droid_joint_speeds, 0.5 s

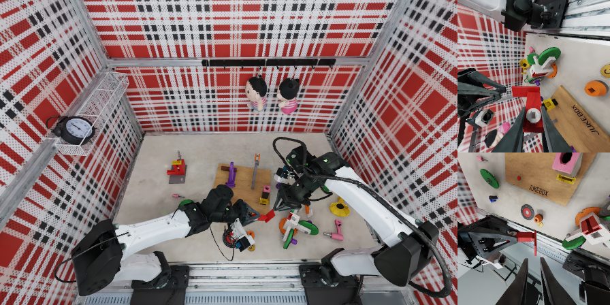R joints 28 78 76 -81 -29 22, 173 -118 221, -15 47 -87, 9 -87 -49, 20. L joints -54 73 39 2 26 101, 157 -38 180, 9 -87 -48, -14 47 -87, 23. Camera -126 56 880, 64 0 -77, -1 -100 0

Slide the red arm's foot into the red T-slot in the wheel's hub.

[0.09, -0.02, -0.13, 0.16, 0.03, 0.10, 0.79, 0.00, 0.00, -0.01, 0.00, 0.01, 0.00, 0.99]
